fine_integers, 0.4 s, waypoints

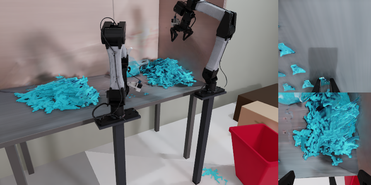R 272 -258 312, 44 -1 -90, -1 -100 0, 95. L 181 200 15, 0 -1 -100, -96 27 0, 15. Camera -767 620 505, 80 -45 -40, -49 -87 0
27228,-25754,31155,30571,-218,7132,9460,18077,19998,1516,19012,-24954,58,1472

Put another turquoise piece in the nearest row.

27229,-25753,31168,30569,-217,7141,9460,18078,20076,1663,18949,-25029,178,2370
